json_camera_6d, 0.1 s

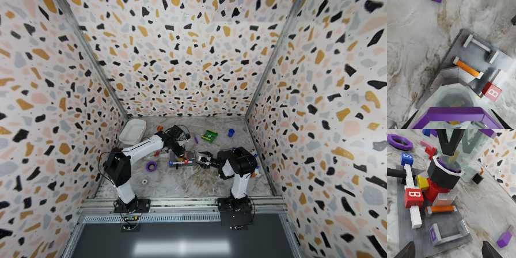R 38 206 914, -87 -18 46, 30 -94 19, 70. L -93 143 885, 27 40 88, 62 63 -47, 68. Camera 898, 1 -64 -77
{"right": {"position": [0.038, 0.206, 0.914], "rotation": [-0.393, -0.299, -0.869, 0.296, -0.937, 0.188], "gripper": 0.070}, "left": {"position": [-0.093, 0.143, 0.885], "rotation": [0.737, -0.671, 0.078, 0.620, 0.626, -0.474], "gripper": 0.068}}

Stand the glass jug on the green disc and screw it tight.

{"right": {"position": [0.038, 0.206, 0.914], "rotation": [-0.393, -0.299, -0.869, 0.296, -0.936, 0.188], "gripper": 0.071}, "left": {"position": [-0.093, 0.147, 0.886], "rotation": [0.847, -0.531, -0.015, 0.433, 0.706, -0.561], "gripper": 0.027}}
